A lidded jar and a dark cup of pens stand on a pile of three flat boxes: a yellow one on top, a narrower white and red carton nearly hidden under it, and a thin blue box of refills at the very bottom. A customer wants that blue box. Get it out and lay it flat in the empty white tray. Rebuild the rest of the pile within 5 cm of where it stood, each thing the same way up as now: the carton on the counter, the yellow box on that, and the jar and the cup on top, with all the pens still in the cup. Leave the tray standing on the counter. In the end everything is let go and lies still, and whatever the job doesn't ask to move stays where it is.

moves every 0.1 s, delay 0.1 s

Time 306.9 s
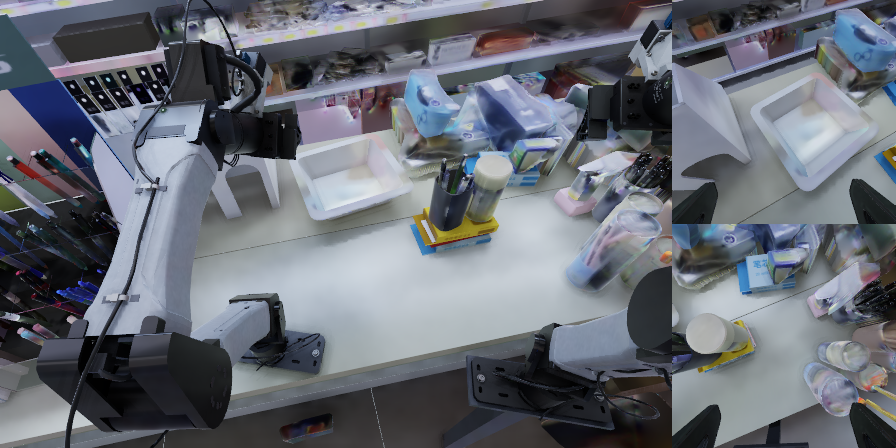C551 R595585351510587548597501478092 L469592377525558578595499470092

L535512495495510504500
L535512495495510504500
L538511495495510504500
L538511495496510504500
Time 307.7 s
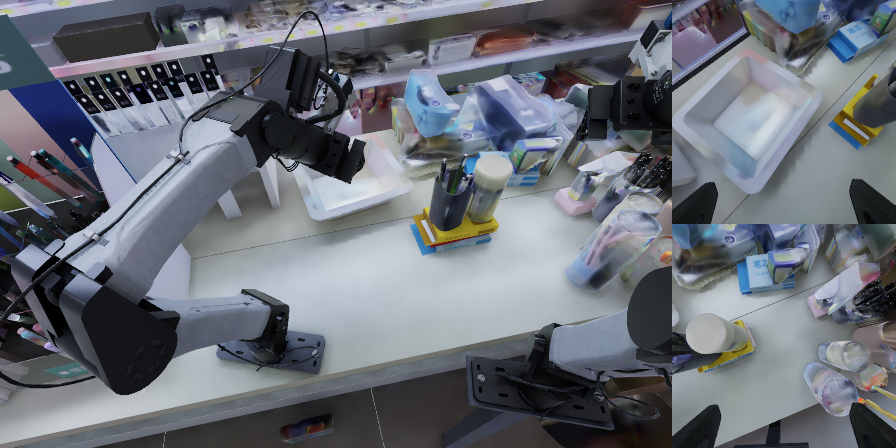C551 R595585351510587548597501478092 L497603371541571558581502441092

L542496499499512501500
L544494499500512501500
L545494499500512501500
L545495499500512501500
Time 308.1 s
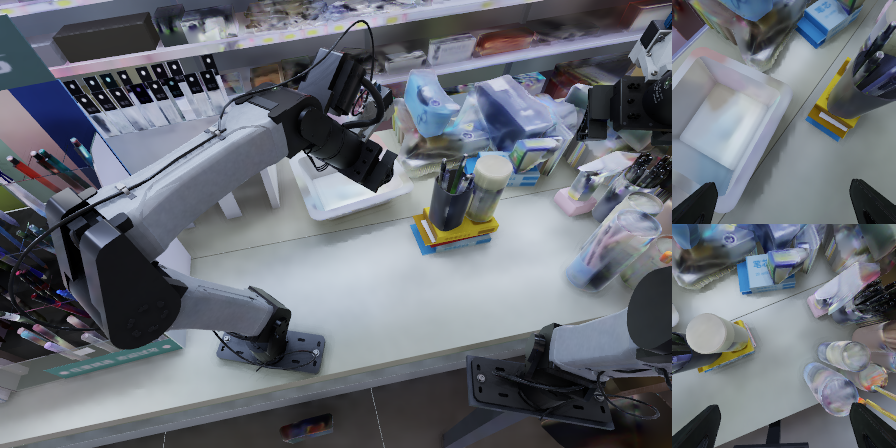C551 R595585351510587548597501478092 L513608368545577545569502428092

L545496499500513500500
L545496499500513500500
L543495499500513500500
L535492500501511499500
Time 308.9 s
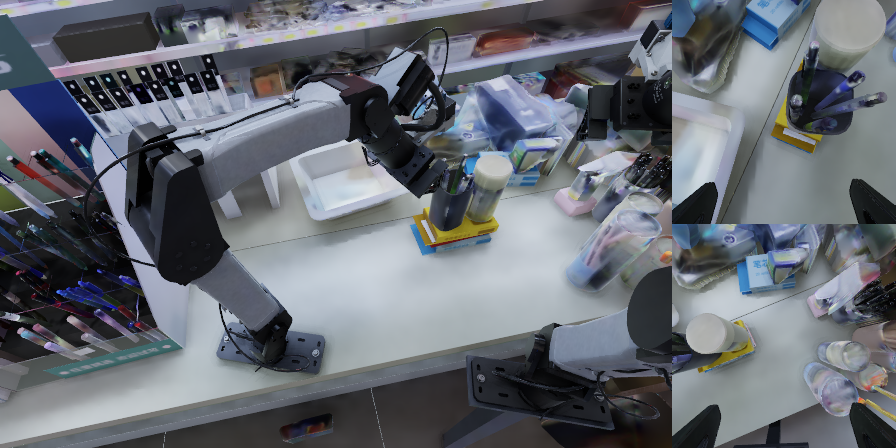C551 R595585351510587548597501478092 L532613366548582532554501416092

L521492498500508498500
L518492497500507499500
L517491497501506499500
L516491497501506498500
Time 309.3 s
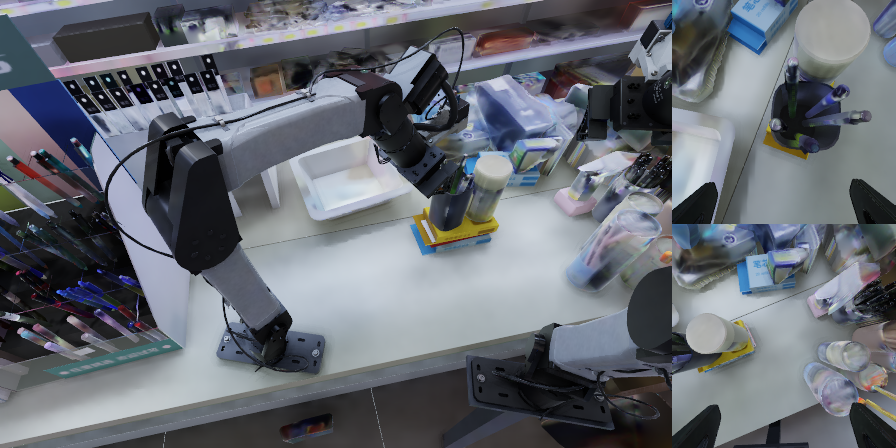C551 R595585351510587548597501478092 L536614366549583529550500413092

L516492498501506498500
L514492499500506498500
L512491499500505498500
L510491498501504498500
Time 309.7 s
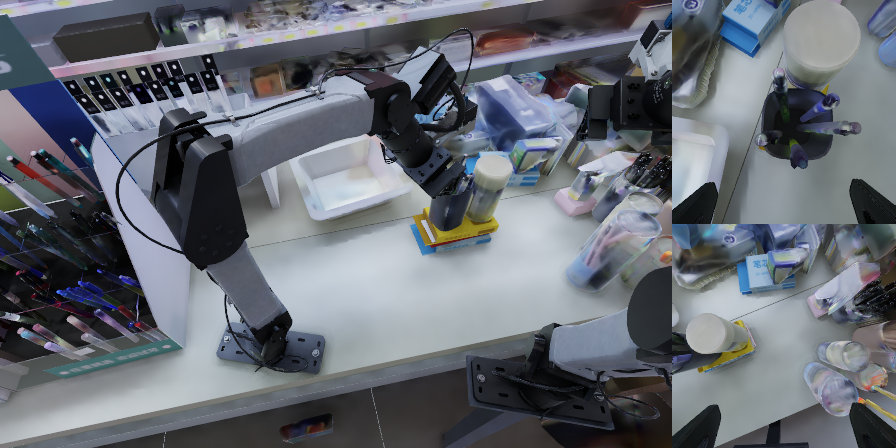C551 R595585351510587548597501478092 L539614365549583526547500412092

L509490499501503498500
L508490499501503498500
L507490500501503498500
L507491500501503498500
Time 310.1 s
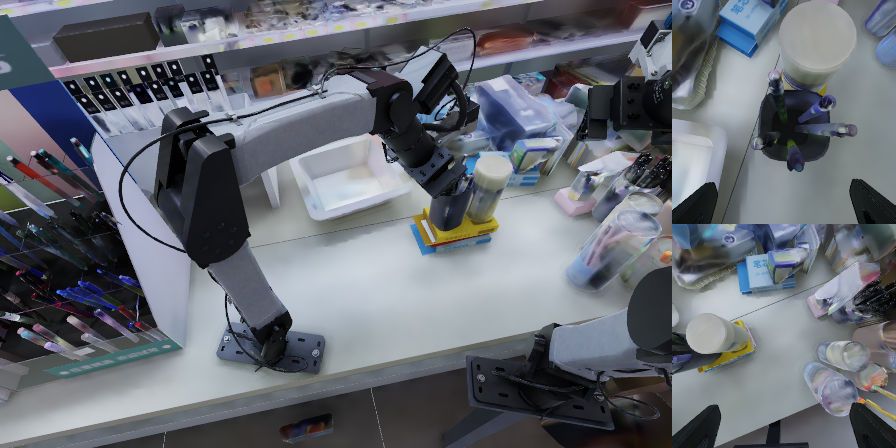C551 R595585351510587548597501478092 L539614365549583526547500412092

L506493499501503498500
L504496499
L502498499
hold
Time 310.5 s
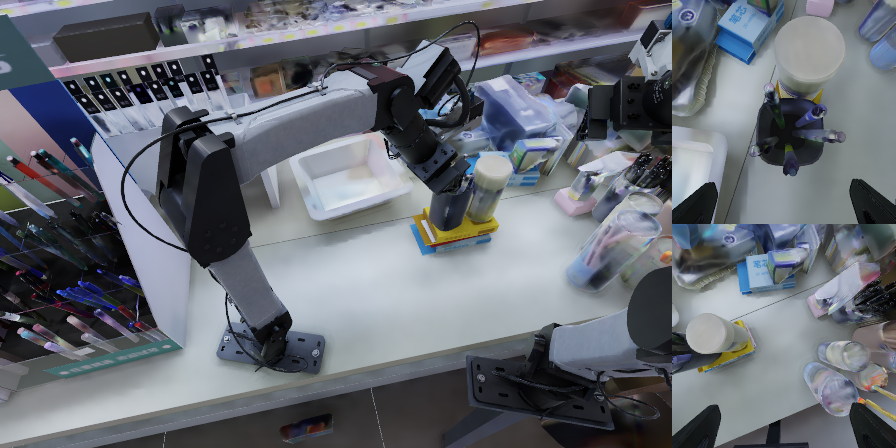C551 R595585351510587548597501478092 L541612365551582526545500411092

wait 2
L506507501
L511514502500502500500
L516521504
L514525505
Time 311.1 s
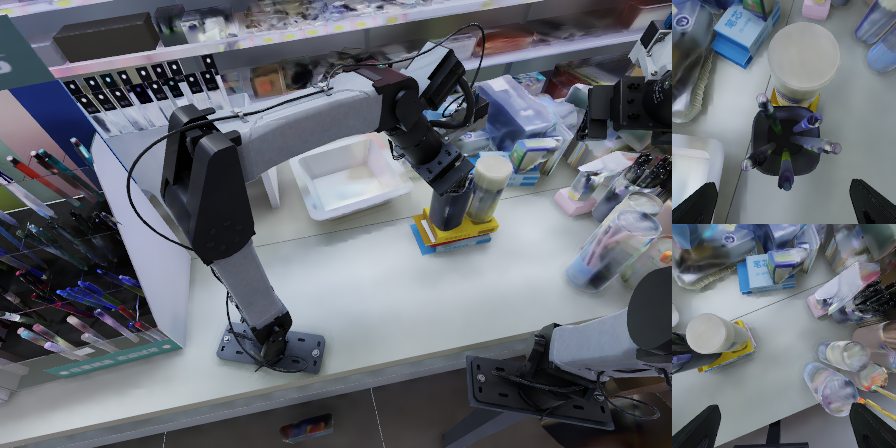C551 R595585351510587548597501478092 L543613366552581525543500410092

L511526503499501501500
L504522500
L502522499
L502521500
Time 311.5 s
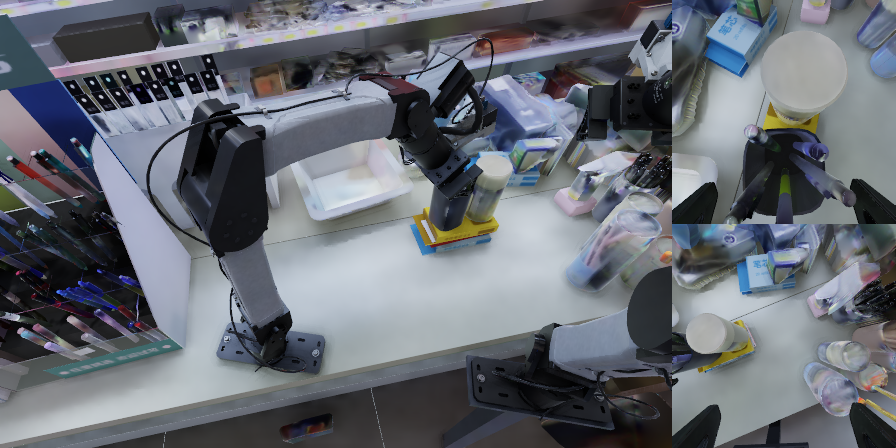C551 R595585351510587548597501478092 L548617367554581525542500409092

L502522500
L500522500498500503500
L500521500498500502500
L501520500
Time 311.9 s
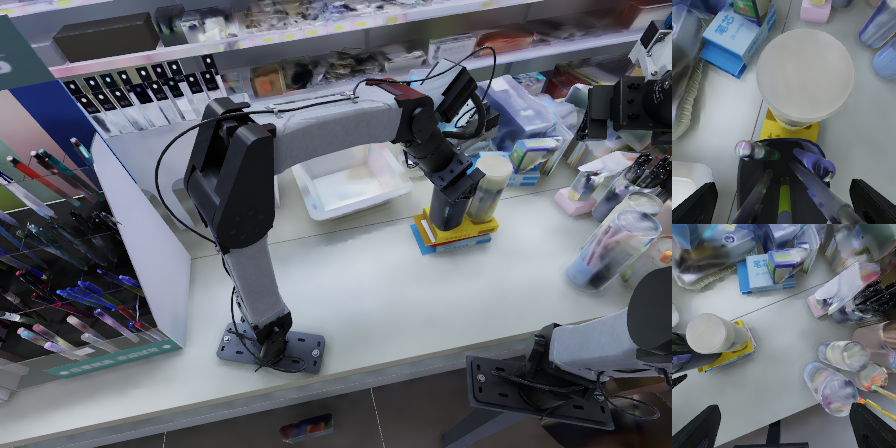C551 R595585351510587548597501478092 L550620368554580525541500409092

L501520499
L499519498498499503500
L497517498498499503500
L496514498
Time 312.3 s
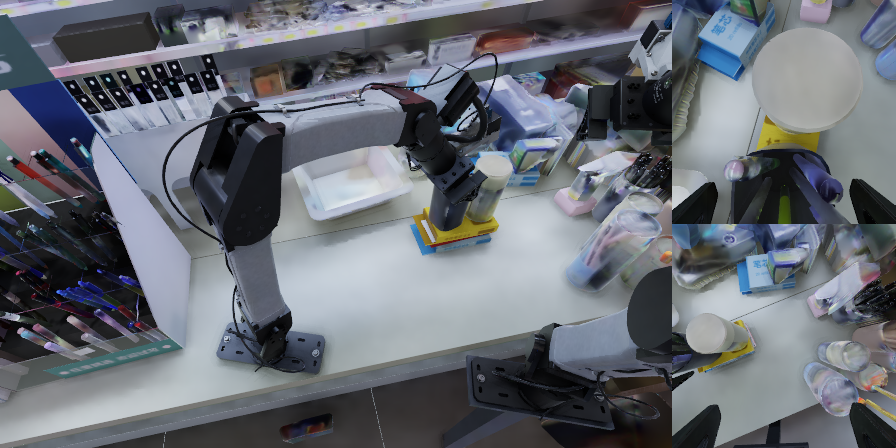C551 R595585351510587548597501478092 L551622369554581524541500409092

L496513499
L496513499
L496513499
L496510499
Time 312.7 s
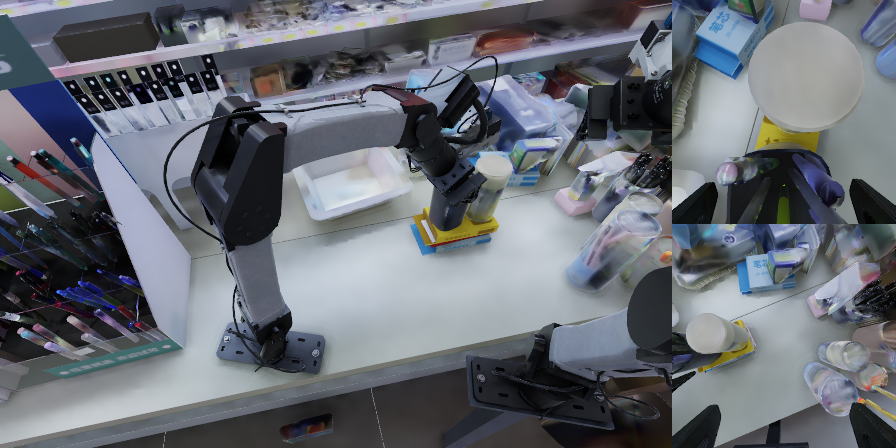C551 R595585351510587548597501478092 L551624368553581524541500409092

L497506500
L498503501
hold
hold
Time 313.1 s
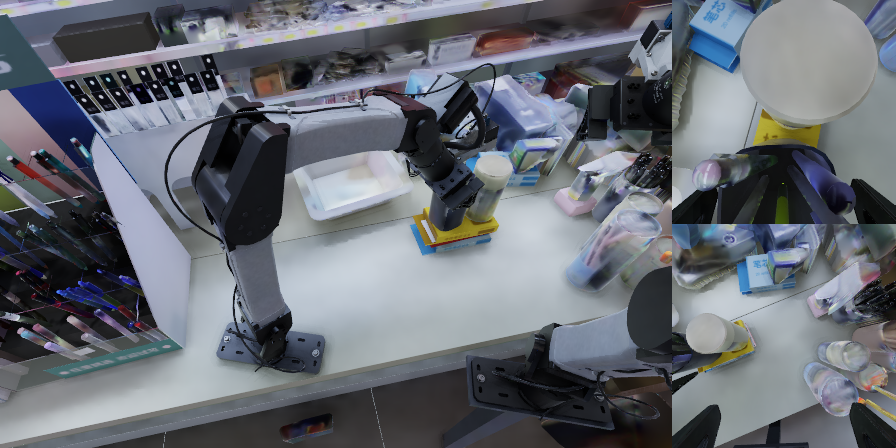C551 R595585351510587548597501478092 L550625368552582523541500409092

hold
hold
L500499500500500500460
L500499500500500500460
L500499500500500500479
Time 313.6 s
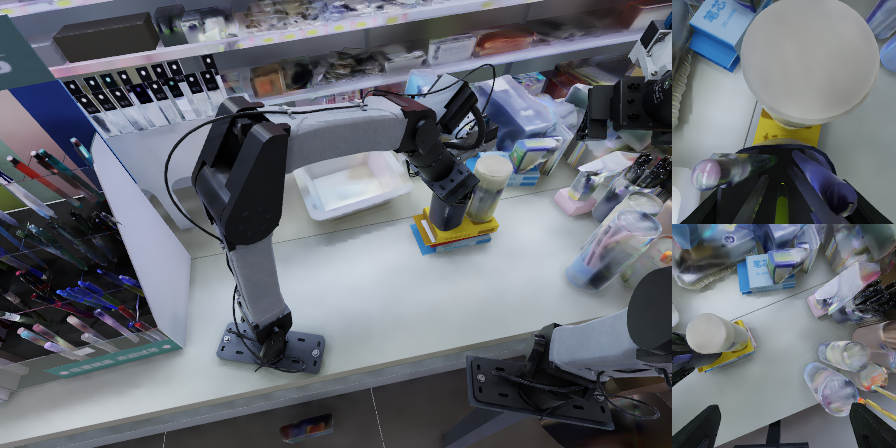C551 R595585351510587548597501478092 L550626368552582524542500409064

L500499500500500500486
L500499500500500500486
L500499500500500500486
hold
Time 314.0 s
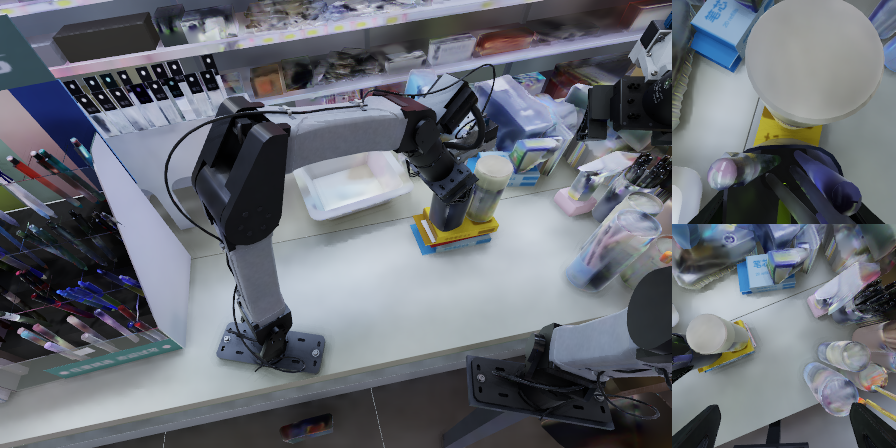C551 R595585351510587548597501478092 L550626368552582524542500409064

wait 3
L500489500
L499478499
L488474492501498499490
L481471488503495496490
L479470486504495495490
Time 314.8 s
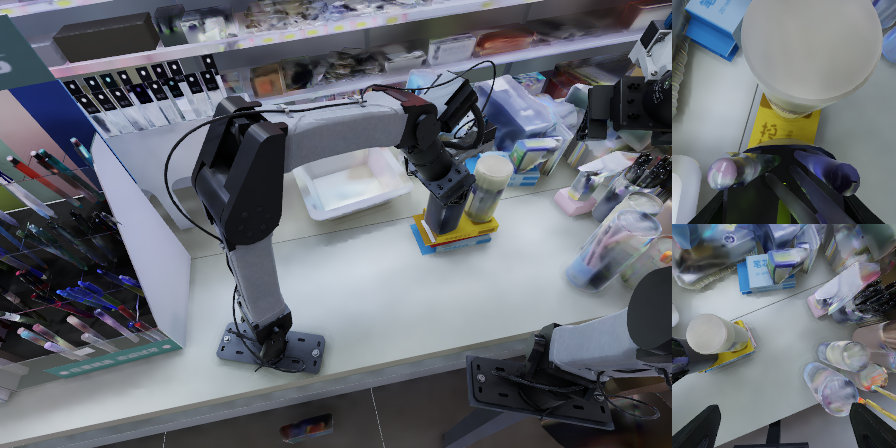C551 R595585351510587548597501478092 L547625366549585522543499410064

L472474481504493495490
L469482479503492496490
L468490479502492497490
L466492480502492497490
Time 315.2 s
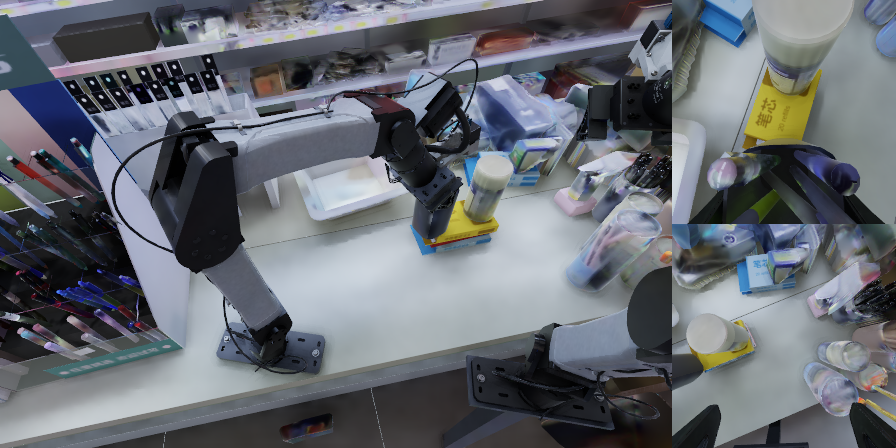C551 R595585351510587548597501478092 L539621360549584526548499412064

L464493480502491497490
L466493481503491497490
L465494483503491497490
L462496484502491498490
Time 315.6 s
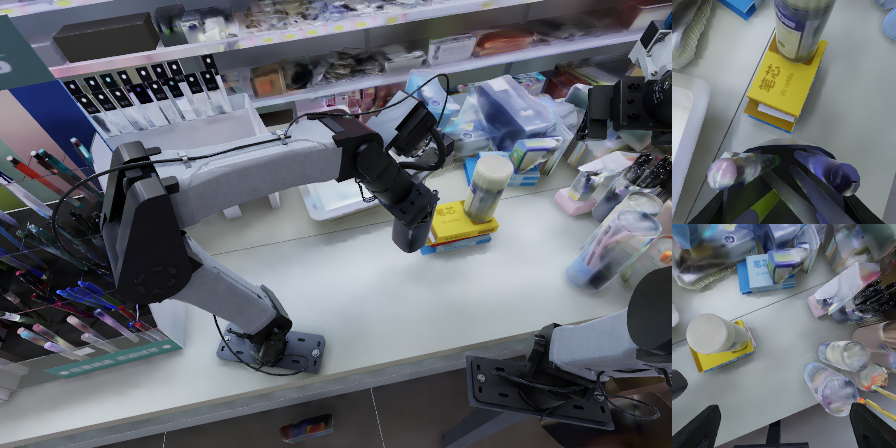C551 R595585351510587548597501478092 L527622353547583530555499416064

L463497486502491498490
L463497490503490497490
L460498492503490497490
L461500493502490498490
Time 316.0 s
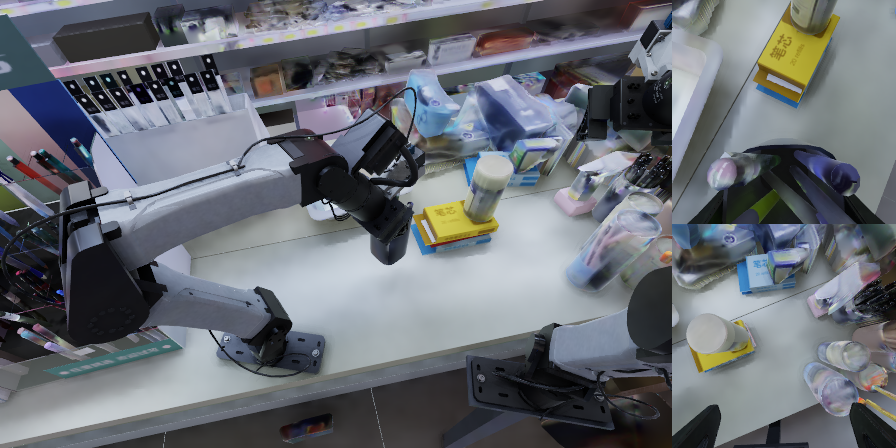C551 R595585351510587548597501478092 L514623346544583534562499421064

L460500498502489498490
L458501500502489498490
L460501501502490499490
L461501503503492499490
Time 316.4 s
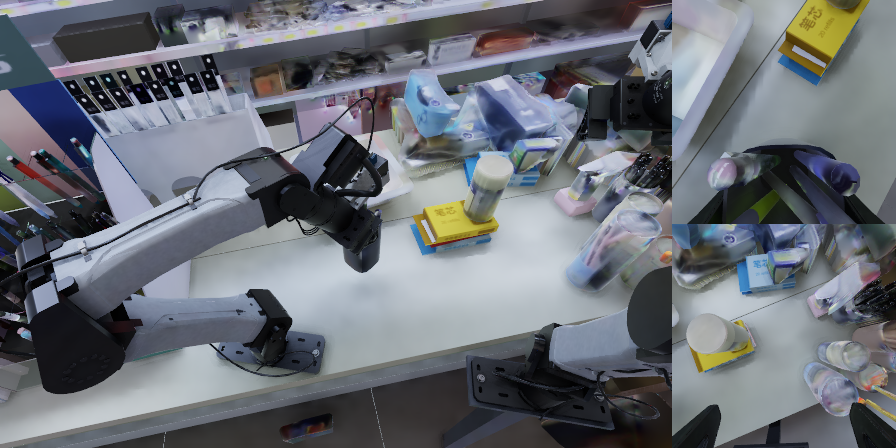C551 R595585351510587548597501478092 L502624346540583539570499429064

L461502506503494499490
L463503505502496499490
L466503506502498499490
L467503508502500499490
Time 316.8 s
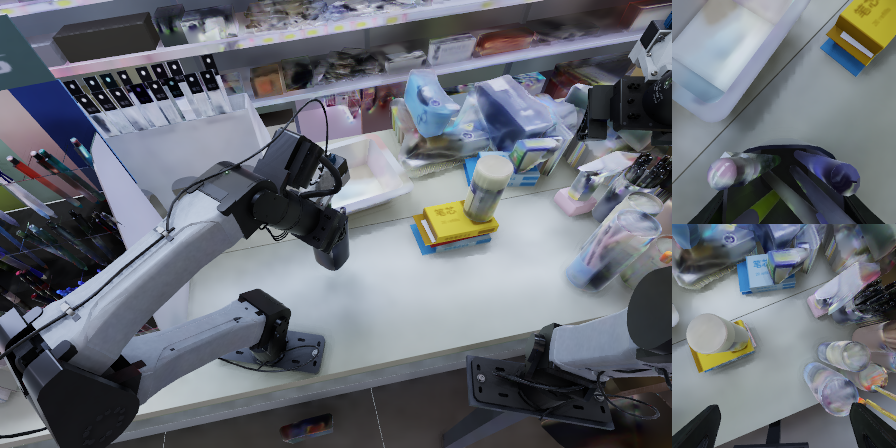C551 R595585351510587548597501478092 L485626349533583546581500441064

L470503508502501499490
R494505504499498500500 L472503509502503499490
R488510507499497500500 L472503510503504499490
R486512509499497500500 L475503510503504499490
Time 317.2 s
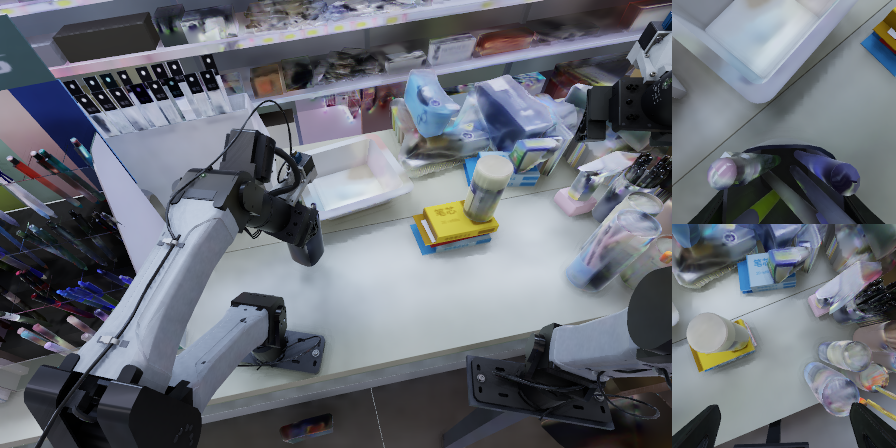C551 R593587352508588547598501480092 L471627354528583549587500451064

R481515512499496500500 L477505510503505499490
R477517515499496500500 L478506510503504498490
R475519515498496500500 L479505511504504498490
R475521516498496499500 L485509510505505499490
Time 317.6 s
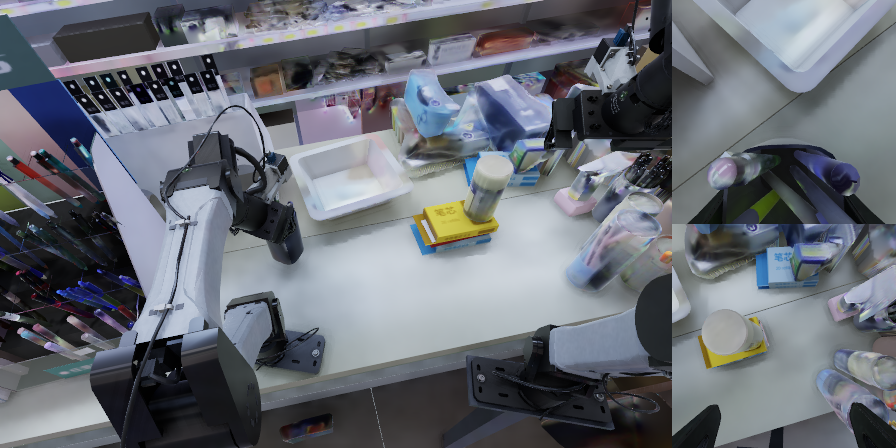C551 R584593357503589546599502489092 L461630357525584548589498455064

R475522517497497499500 L491513509505505499490
R477523516496497499500 L494515506504504499490
R485518513497499499500 L497511504504504498490
R488515511498500499500 L500506503504504498490
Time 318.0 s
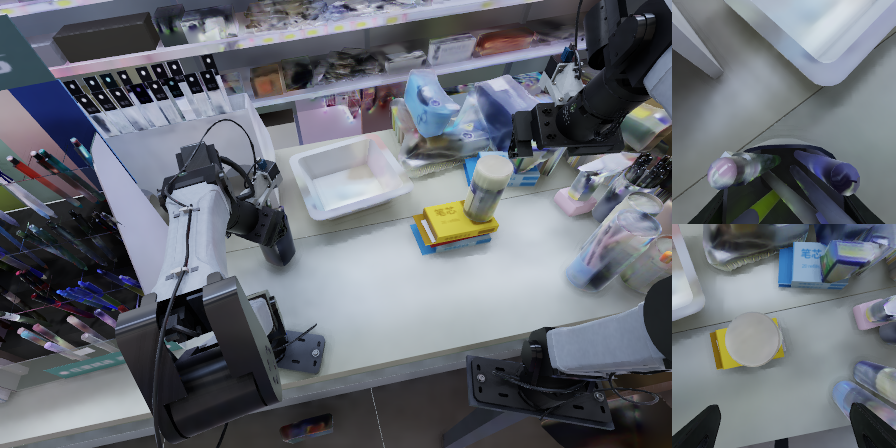C551 R576600362499590543600502497092 L457636359526584548589499455064

R490512510499500499500 L503503503504504498490
R489511509 L503501503504503499490
R492511508498500499500 L503501502504503499490
R493509507 L503500502504503499490
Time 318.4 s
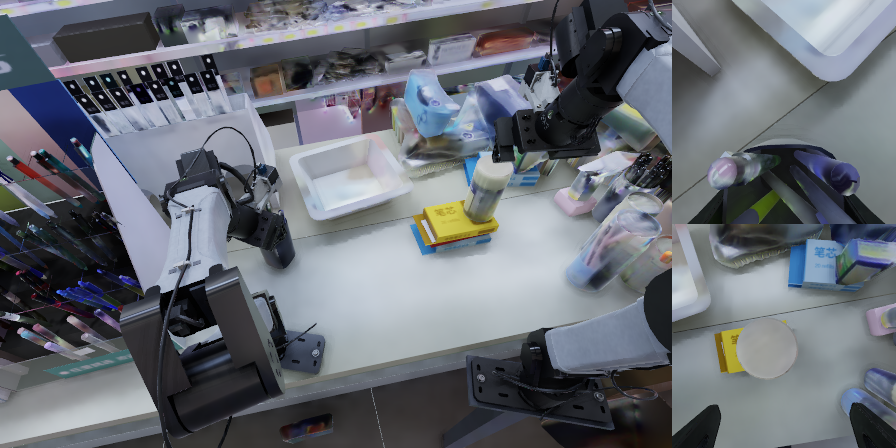C551 R571603364498591542600502500092 L457638359526584548589499454064

R495508507499500499500 L503500503504502499490
R495507507 L503499503504502499490
R495507507 L503499503504502498490
R495507506499500499500 L503499502504502498490
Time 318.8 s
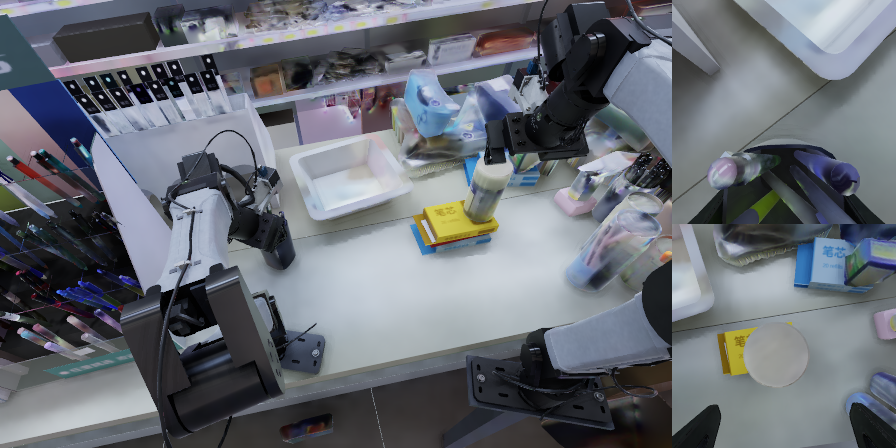C551 R569605366497591541600502502092 L457639359526584548589499454064

R496507505 L503499502503502498490
R498505504 L503499501503502499490
R500503503 L503499501503502499490
R501502503 L503499501503502499490
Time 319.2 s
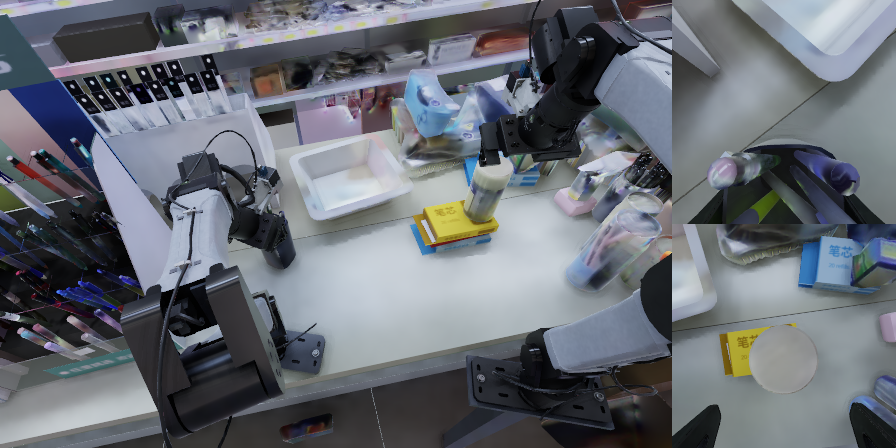C551 R568606366497591540600503503092 L457639360526583549589499454064

R501502503 L503499501503502499490
R500502502 L502499500502502499490
hold
hold
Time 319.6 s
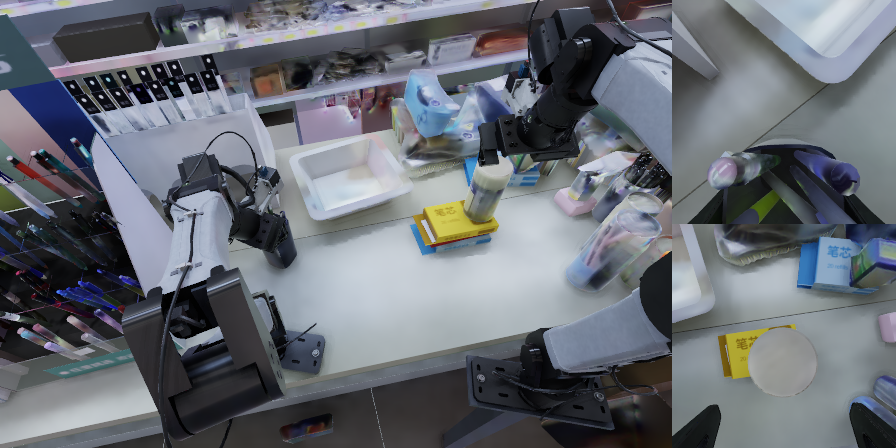C551 R568607367498592540600502502092 L457639360528582550588499452064

hold
hold
hold
R499507505
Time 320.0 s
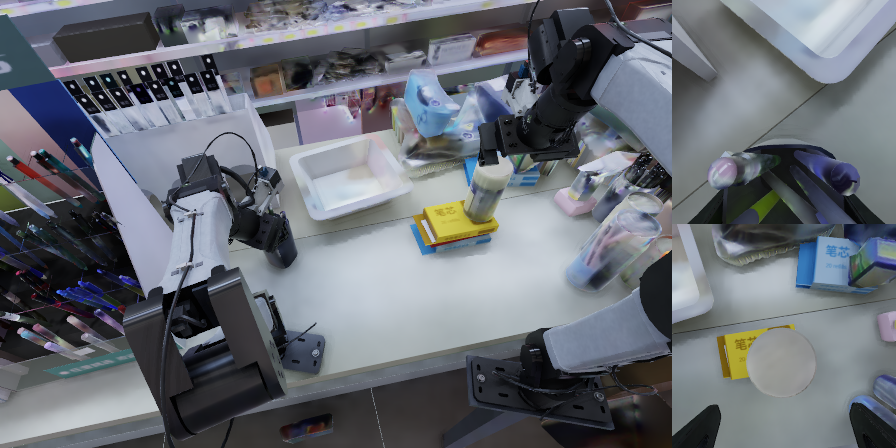C551 R568607367498592540600501501092 L458639360528582550588499452064

R499515509
R498522511
R499524509
R499520508
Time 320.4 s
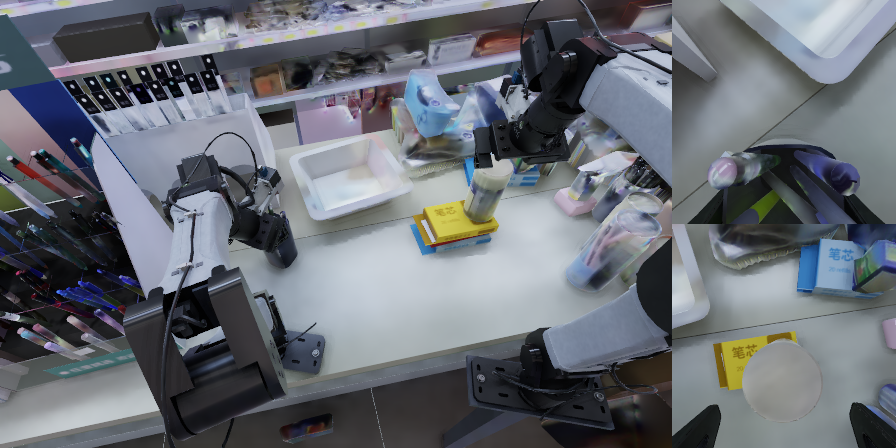C551 R568613371498591541600501501092 L458639360528582550588499452064

R499512504
R499509503
R500508503
R500509504
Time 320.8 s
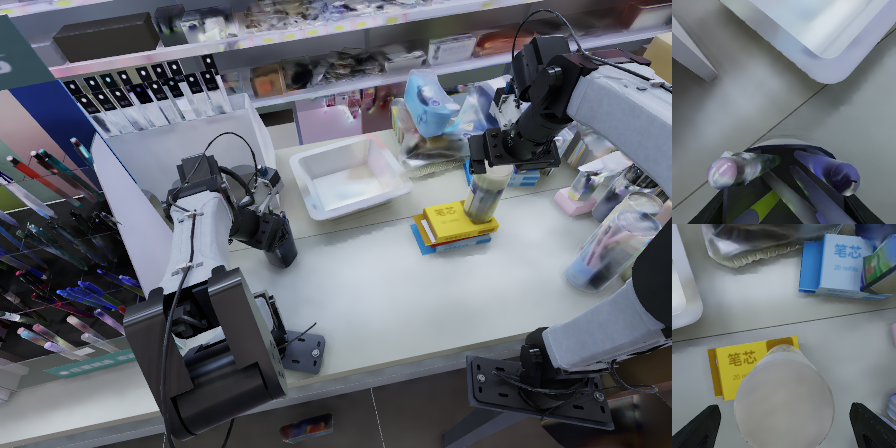C551 R568617373498591541600501501092 L457639360528582550588499452064

R500510503
R500509503
R500508503
R500508503
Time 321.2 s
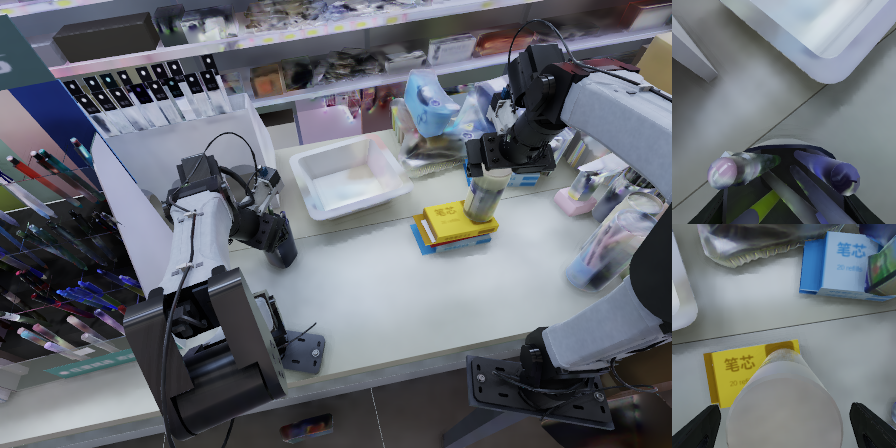C551 R568620374498591541600501501092 L457639360528582550588499452064

R500506502
R500503500
hold
hold
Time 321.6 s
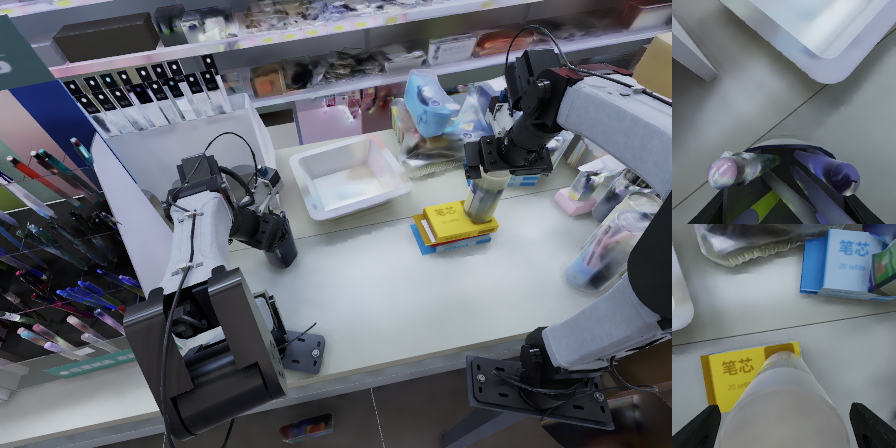C551 R568622374498592540600501501092 L457639360528582550588499452064

hold
R500500500500500500460 L500500500500500500529
R500500500500500500460 L500499501500500500529
R500500500500500500479 L500500500500500500518
R501500500500500500487
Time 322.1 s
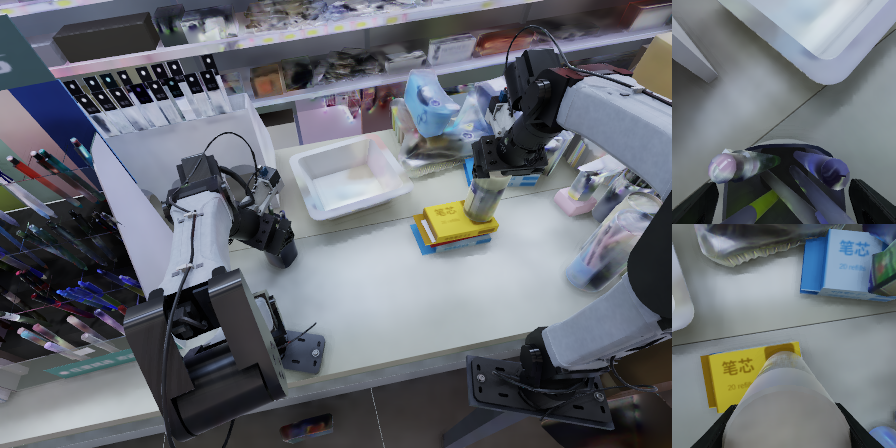C551 R568622374498592540600501501064 L458639360529582550588499452091

R501500500500500500487
R500500500500500500487
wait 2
L498489497
L496477494
L494462494
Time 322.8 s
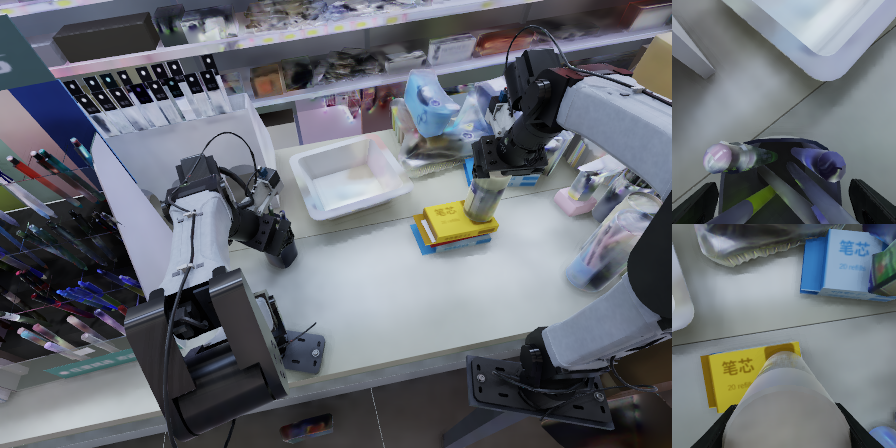C551 R568622374498592540600501501064 L457637358529583548588496453091

L493454495504502502500
L494453494505502502500
L496469498505503502500
L501469498504504502500
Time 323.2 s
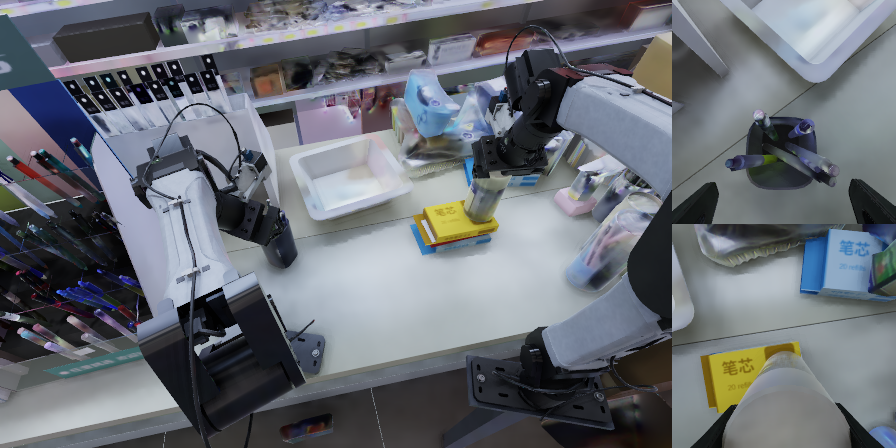C551 R568622374498592540600501501064 L455624355528582550589498454091

L506466494502505502500
L507457494502505503500
L505469498503505502500
L517481501502507504500
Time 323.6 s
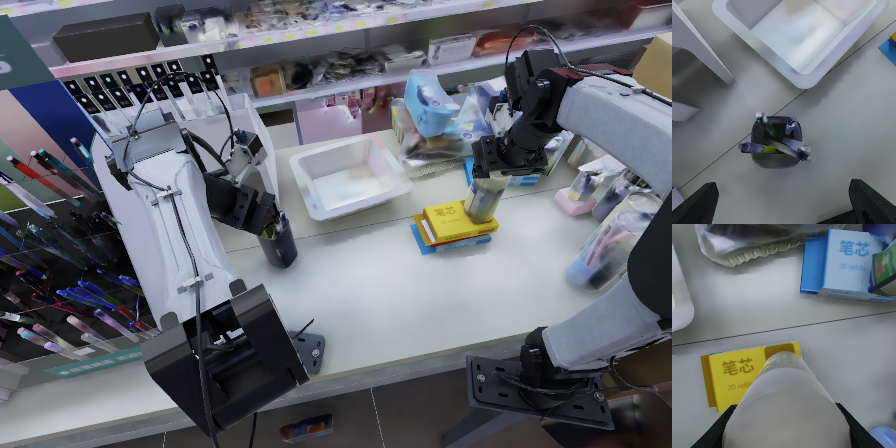C551 R568622374498592540600501501064 L456612353527582551588501452091

L531489501500510505500
L537489501499509505500
R501494500 L534494504500504506500
R501488500 L533502506500501506500
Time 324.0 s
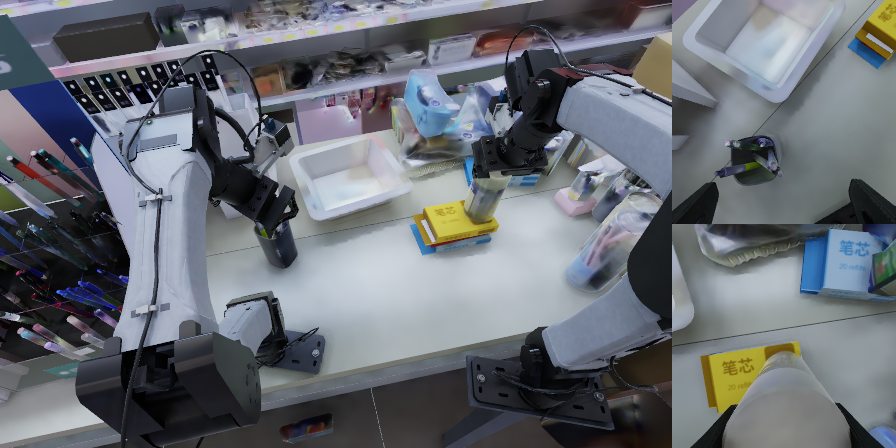C551 R568622374498592540600501501064 L468609353533582546577504437091

R500482500 L532508507499499507500
R500481502 L518511505497495506500
R502476499504501500490 L517515506497495506500
R505470493505503500490 L523517509497498507500
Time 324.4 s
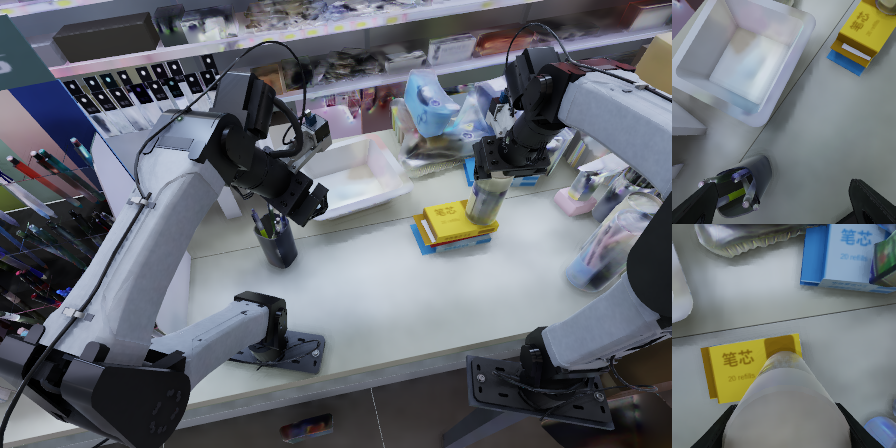C551 R568621372498593536600501501064 L481608354533582546571510431091

R506464487505505500490 L532520509497502508500
R505463492507505500490 L521518507498499507500
R507464490510506500490 L521517507499499507500
R509470482509507500490 L526514508500501507500
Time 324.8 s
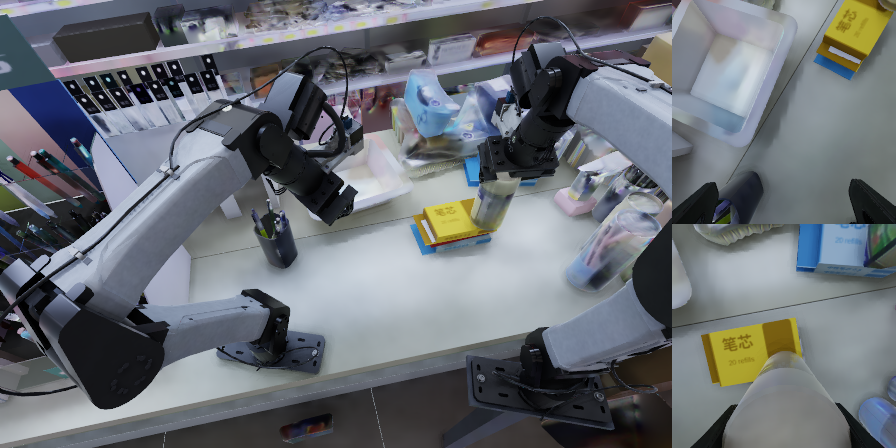C551 R569617367500594535600501498064 L492612356533585542566511425091

R511474472507509500490 L534517509500504508500
R510482476504508500490 L524512508500501507500
R511491475503508500490 L525507509502502506500
R512497473502509500490 L531503511504503505500
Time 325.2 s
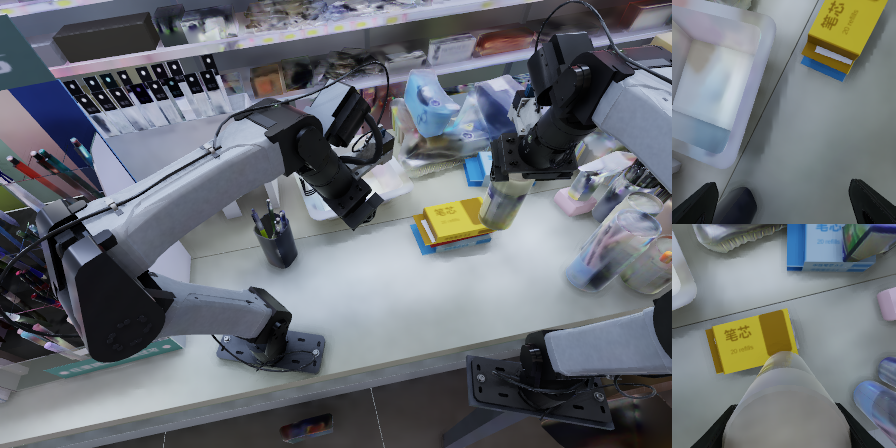C551 R570612360502592539600501492064 L502618356529588537559513421091

R514498466502510500490 L540504512504506506500
R511494475503508500490 L528504509503503505500
R511498476503508500490 L529504510503504505500
R511504474502508500490 L534503511504505504500
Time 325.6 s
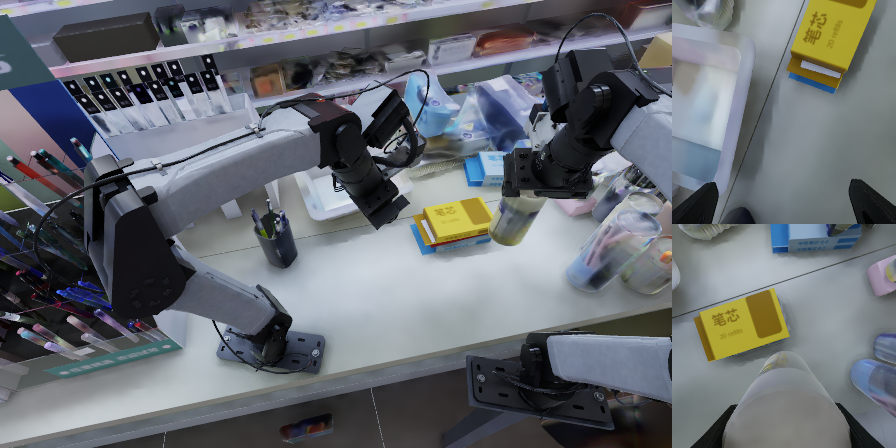C551 R573613352505592539599501485064 L512621358528590535552516416091

R512508469502510500490 L542505511504507505500
R510502477503508499490 L530505508503505505500
R509504478502507499490 L531504508504506505500
R510509477502508499490 L536503510505507504500
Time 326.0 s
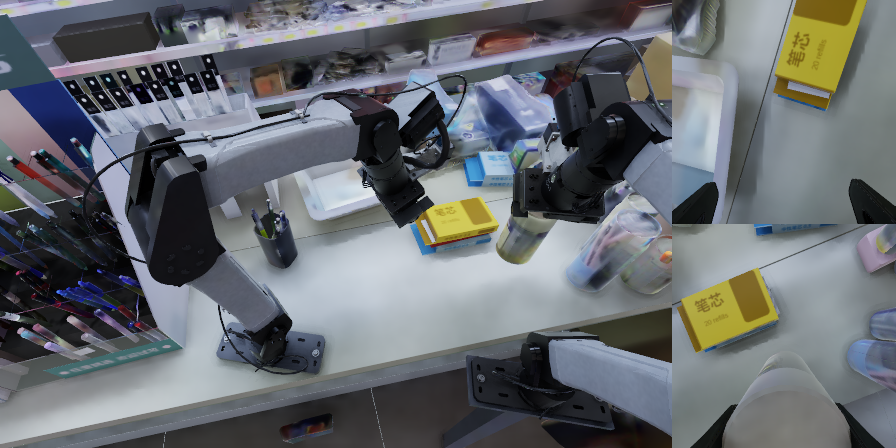C551 R575617343508592539597501477064 L523623360526591533545518413091

R511514473501508500490 L543507511504509506500
R509508480502507500490 L531507508504507506500
R508508483502506500490 L531507508504508506500
R508512482502506499490 L535506508504509505500
